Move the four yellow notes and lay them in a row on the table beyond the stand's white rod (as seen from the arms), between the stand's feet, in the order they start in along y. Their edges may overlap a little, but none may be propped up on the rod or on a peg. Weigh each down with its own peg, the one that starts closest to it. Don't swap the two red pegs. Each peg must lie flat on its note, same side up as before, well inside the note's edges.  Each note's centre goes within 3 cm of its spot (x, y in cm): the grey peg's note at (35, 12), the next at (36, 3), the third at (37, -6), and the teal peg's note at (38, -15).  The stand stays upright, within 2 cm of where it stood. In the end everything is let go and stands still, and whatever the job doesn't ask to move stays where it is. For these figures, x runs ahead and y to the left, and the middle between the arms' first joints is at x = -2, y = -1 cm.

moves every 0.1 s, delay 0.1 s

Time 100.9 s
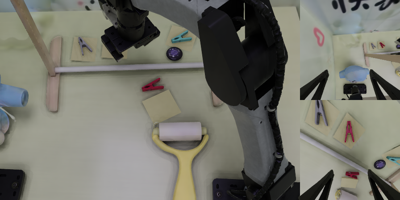C566 R490661354493599510581500558077 L397601348502587549600501495093

R524493459495507497512
R526495456495507496506
R517495468496505497500
R517501468496505497505
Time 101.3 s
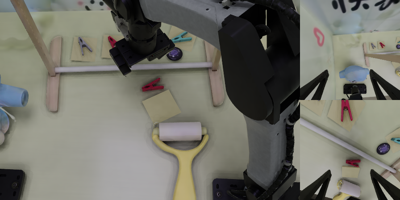C566 R498660342497600504585500552089 L397601348502587549600501495093

R518507467495506497505
R522511462494506496500
R514505473496505498500
R507507481498504500500
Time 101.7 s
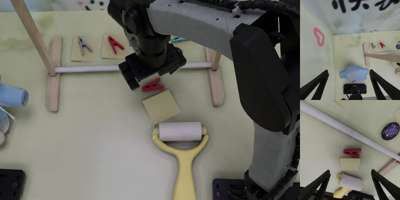C566 R503663334502600499587499548093 L397601348502587549600501495093

R504510486498503500500
R505514485498503500500
R504513487
R502511488498502500500
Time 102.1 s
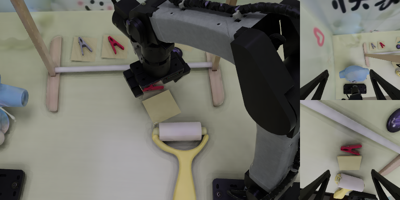C566 R506667332503600497589498546093 L397601348502587549600501495093

R501509490
R501508490
R503510488498501500500
R503510488
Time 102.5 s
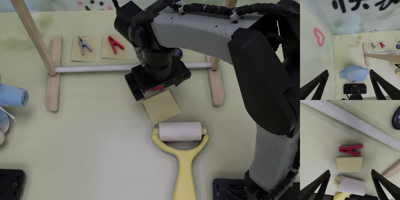C566 R506670331503600497590499544093 L397601348502587549600501495093

R502508489498501500500
R501506490
R501504490
R501503491
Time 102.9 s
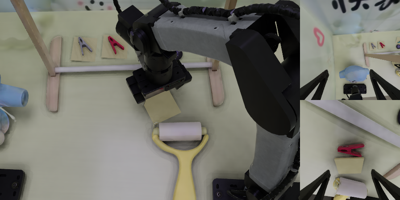C566 R507671330503600497590499543093 L397601348502587549600501495093

R502503490
R502503490
R502503490
R502501492
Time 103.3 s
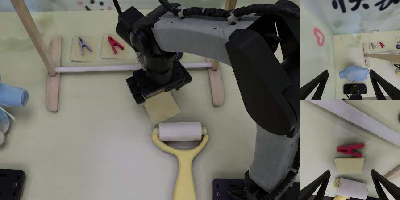C566 R507672329503600496590499543093 L397601348502587549600501495093

R501499495
R500498498
R500498499
R500497499
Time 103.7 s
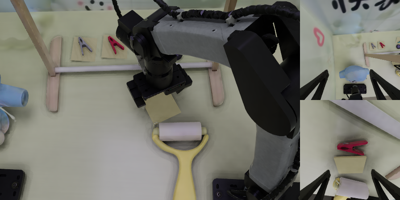C566 R507673328503600495590499543093 L397601348502587549600501495093

R500498499
hold
hold
hold
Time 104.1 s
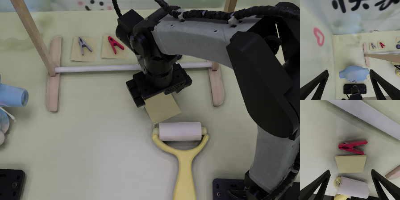C566 R507672328503600495590500543093 L397601348502587549600501495093

hold
R502503499
R502506499
R502509499499499499500
R500510501
R499511503501498500500
R499511503
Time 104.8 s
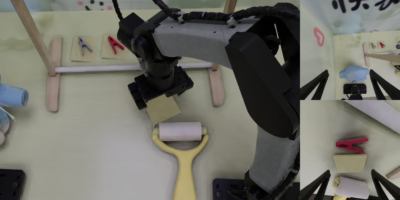C566 R508673326504600494590499543093 L397601348502587549600501495093

R499513503
R498514503
R498515503
R498514503
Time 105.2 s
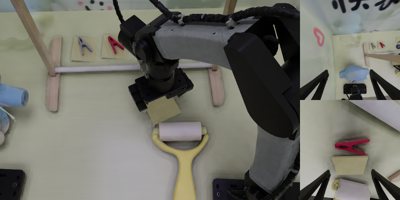C566 R508675326503600495590499543093 L397601348502587549600501495093

R499514502
R499514502
R500513501
R499513502
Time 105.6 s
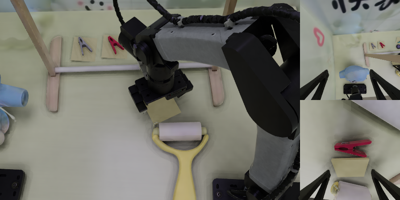C566 R508676327502600496590500543093 L397601348502587549600501495093

R499512502
R499513501
R500513501
R500513501
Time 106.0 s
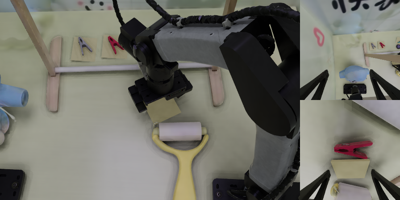C566 R507677327502600496590500543093 L397601348502587549600501495093

R500513501
R500513501
R500513501
R500513501
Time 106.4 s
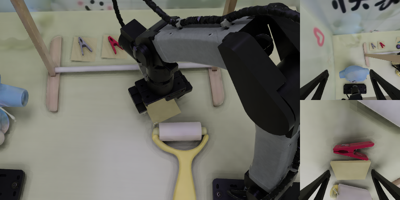C566 R507678327502600496590500543093 L397601348502587549600501495093

R500514501
R500514501
R500514501
R500500500500500500500
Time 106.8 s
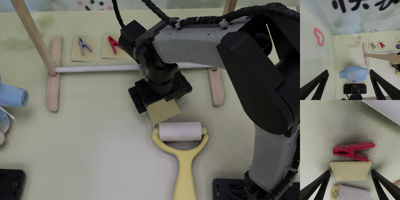C566 R507678327502600496590500544093 L397601348502587549600501495093

hold
hold
hold
hold
R500500500
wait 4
R500500500500500500495
R500500500500500500495
R500500500500500500494
R500500500500500500494
R500500500500500500494
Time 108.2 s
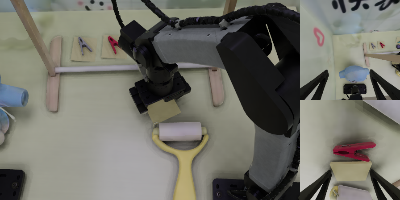C566 R507678327502600496590500544085 L397601348502587549600501495093

R500500500500500500494
R500500500500500500494
R500500500500500500494
R500500501500500500494
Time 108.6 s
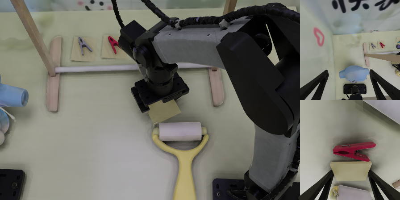C566 R507678327502600496590500544076 L397601348502587549600501495093

R500500500500500500494
R500500500500500500494
R500500500500500500495
R500500500500500500495
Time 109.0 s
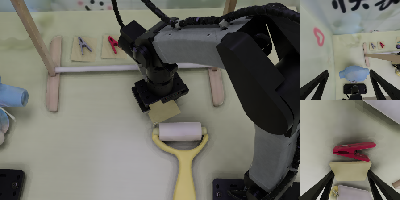C566 R507678327502600496590500544075 L397601348502587549600501495093

R500500500500500500507
hold
hold
hold
